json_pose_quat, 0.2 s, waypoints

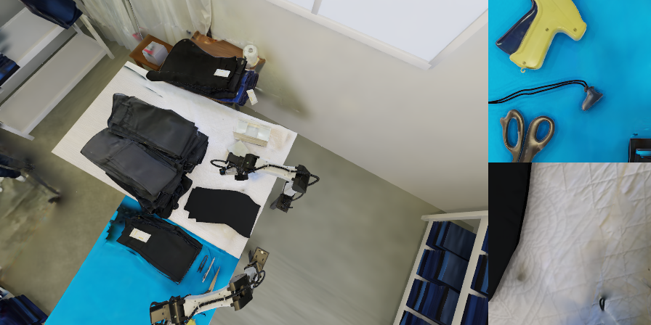R 312 -173 172, 22 14 -97, 55 -84 1, 41. L 258 536 205, 0 46 -89, 100 0 0, 28. Camera 148 72 1364, 13 -26 -96, -89 -45 0
{"right": {"position": [0.312, -0.173, 0.172], "rotation": [0.034, -0.950, -0.282, -0.126], "gripper": 0.041}, "left": {"position": [0.258, 0.536, 0.205], "rotation": [0.168, -0.687, -0.687, -0.167], "gripper": 0.028}}

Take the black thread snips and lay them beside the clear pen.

{"done": true}
